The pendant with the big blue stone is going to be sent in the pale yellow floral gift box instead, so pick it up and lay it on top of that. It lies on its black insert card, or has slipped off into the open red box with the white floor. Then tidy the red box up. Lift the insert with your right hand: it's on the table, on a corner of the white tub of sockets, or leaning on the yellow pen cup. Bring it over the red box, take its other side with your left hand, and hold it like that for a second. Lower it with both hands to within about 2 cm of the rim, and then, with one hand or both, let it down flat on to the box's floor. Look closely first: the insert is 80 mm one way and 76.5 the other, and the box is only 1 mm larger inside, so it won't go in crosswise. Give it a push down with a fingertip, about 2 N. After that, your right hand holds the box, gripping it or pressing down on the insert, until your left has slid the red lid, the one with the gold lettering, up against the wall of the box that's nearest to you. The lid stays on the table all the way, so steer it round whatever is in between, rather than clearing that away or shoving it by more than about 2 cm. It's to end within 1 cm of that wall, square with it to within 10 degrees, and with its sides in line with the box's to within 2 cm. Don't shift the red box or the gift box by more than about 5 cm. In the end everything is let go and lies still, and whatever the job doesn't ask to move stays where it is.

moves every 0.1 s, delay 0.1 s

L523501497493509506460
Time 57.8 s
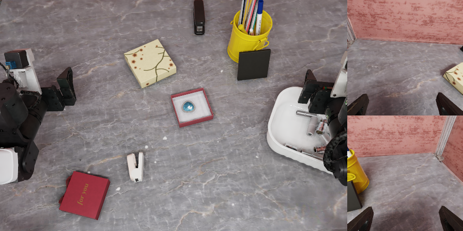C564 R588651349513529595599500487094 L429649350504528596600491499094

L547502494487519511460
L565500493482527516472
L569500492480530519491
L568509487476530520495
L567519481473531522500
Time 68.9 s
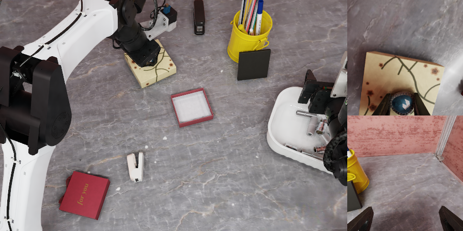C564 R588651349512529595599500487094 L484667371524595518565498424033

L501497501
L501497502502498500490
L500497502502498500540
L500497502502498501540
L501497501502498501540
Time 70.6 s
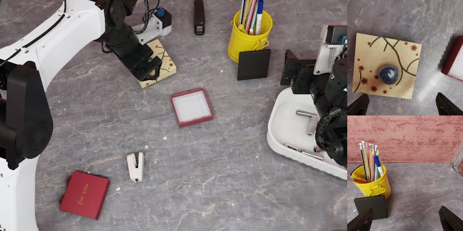C564 R570639356499531595600500501094 L481657359530594517562494421093

R449522514479491499500 L490447452529521468500
R455527511482493499500 L494454453530523466500
R469533506486496500500 L498455454531525465500
R480535503491499500500 L499452452533526465500
R491527502495501501500 L507466473528521473500
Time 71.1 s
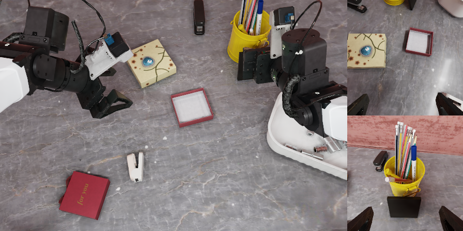C564 R551645362487550586599500515094 L471645335565572526543494410093

R494517504 L513483492522516481500
R496505504 L515489505516511488500
R497499504503502502500 L511492504511507493500
R498498503503501501500 L507490501509504495500
R499499503 L506489499507503497500
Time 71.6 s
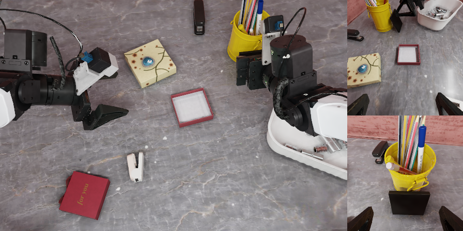C564 R549651362487553584599500515094 L472642331580554527531503405093

R500500502 L504491497505502497500
R500501502 L504491497505502498500
R500502501 L504492497505502498500
R500502501 L504492497504502498500
R500502501 L503492497504502498500
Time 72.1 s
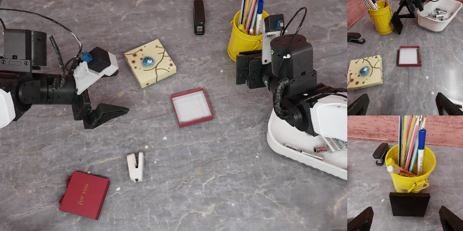C564 R549651362487552584599500515094 L473642332580553528530505405093

R500502501 L503492497504502498500
R500502501 L504492496504502498500
R500502501 L504492496504502498500
R500502500 L504492496504502498500
L503492497504502498500
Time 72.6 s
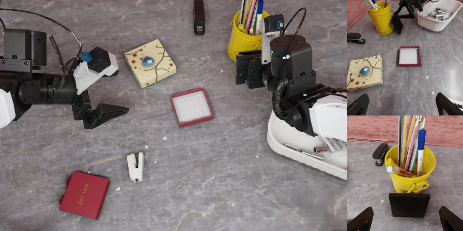C564 R549651362487552585599500515094 L473642332580553528530505405093

L503492497504502498500
L503492496504502498500
R501506504500501501500 L504492496503502498500
R502511508499502501500 L504492496503502498500
R503516511 L504492496503502498500
R505514513500503501500 L503492497503502498500
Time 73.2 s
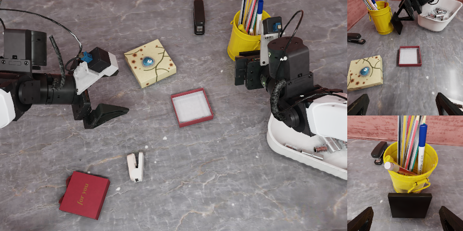C564 R548654363488553584599500515094 L473642332580553528530505405093

R503506515502502502500 L503492497503502498500
R503500517504502502500 L503493497503501498500
R502495517504502502500 L503493497503501498500
R500493516504501502500 L502493497503501498500
R500492515504501502500 L502493497503501498500
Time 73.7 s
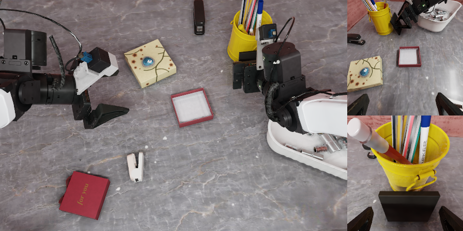C564 R549662365489555583599500513094 L473642332581552528529505405093

R501494515503501502500 L502493497503501498500
R502494512503501501500 L503494497503501498500
R501493510503501501500 L503493497503501498500
R501491508503500501500 L502494497503501499500
R501491508 L502493498503501499500
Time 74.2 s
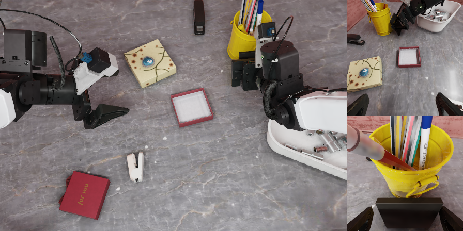C564 R548662367489554584599500513094 L473642332581552528529505405093

R501492507 L502493498503501499500
R501493507 L502493498503501499500
R501493507 L502493498503501499500
R501493507 L502493498503501499500
R502493507 L502493498503501499500
R502493507 L502493498503501499500
R501494506 L502494498503501499500
R500495505 L501495498
R499495505 L501498499
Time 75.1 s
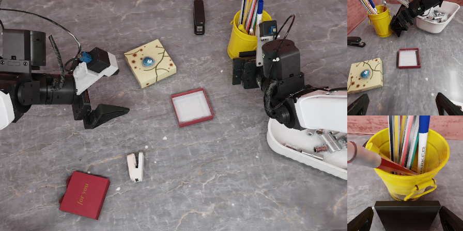C564 R549661368489553584599501512094 L473640331581551528529507404093

R499495505
R499494505
R500494505
R500494505
R500495504
R500494505
R500495505
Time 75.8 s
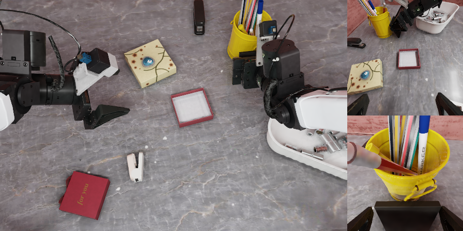C564 R549661368489553584599501512094 L474640331582550528528508404093

R500495504
R500495504
R500494505
R500495504
R500497502500500500477
R500500500500500500477
R500500500500500500488
R500500500500500500495
R502488493497500500500
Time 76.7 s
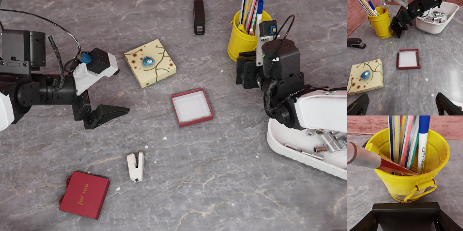C564 R549661368489553584599501512075 L474640331582550528528508404093

R503476486494500499500
R497464473488497497506
R489454464483494494500
R474460455477488490500
R466476444470483486500
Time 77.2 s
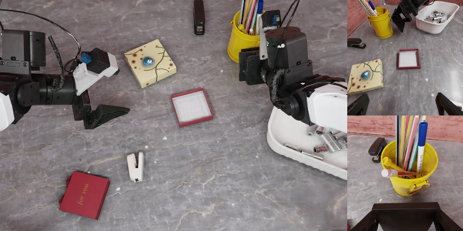C564 R547649363488559580599499515075 L474640331582550528528508404093

R467499434464480482500
R472511428461479479500
R478523426460480478500
R480532427459480478500
R483543426458481477500
